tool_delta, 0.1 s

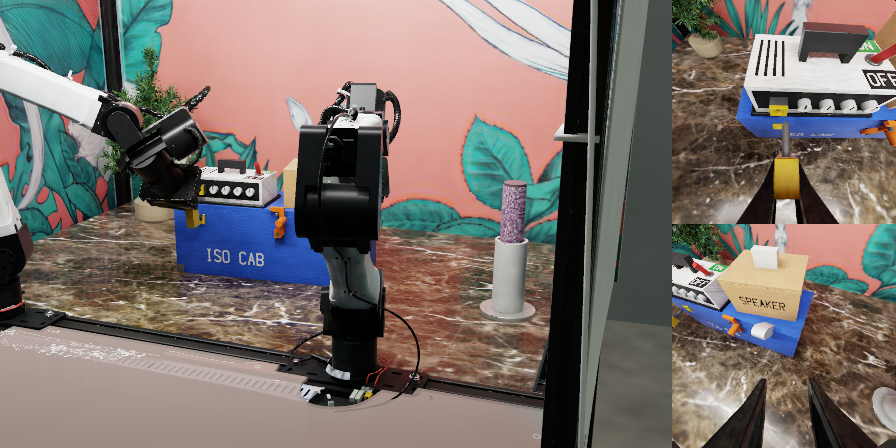R 25 323 1296, -6 58 81, 100 0 8, 41. L -261 365 1408, 25 63 73, 96 -4 -28, 16. Camera 518, 0 27 96, 100 0 0

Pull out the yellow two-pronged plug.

R500500500500500500499 L490492500504499503484
